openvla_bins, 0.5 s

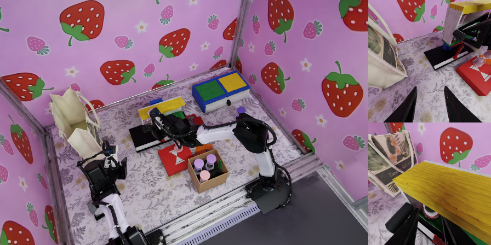R -151 6 1116, -76 -27 59, 59 -67 46, 41. L -274 157 1027, 8 -44 89, 100 6 -5, 51. Camera 1096, -1 -56 -83

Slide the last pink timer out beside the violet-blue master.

123 126 134 128 129 129 105 128 128 128 128 128 128 140
